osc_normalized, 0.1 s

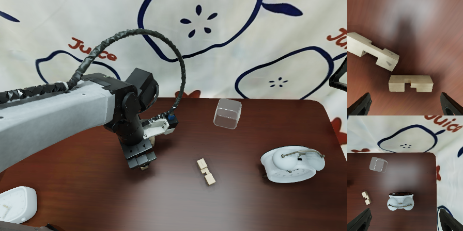R 280 -270 314, 49 1 -87, 2 -100 0, 93. L 256 128 50, 2 0 -100, -87 -49 -2, 93. Camera 56 2 552, 52 7 -85, 8 -100 -4

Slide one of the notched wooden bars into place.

[0.000, 0.000, 0.000, 0.000, 0.000, 0.000, -1.00, 0.000, 0.000, 0.000, 0.000, 0.000, 0.000, -1.00]
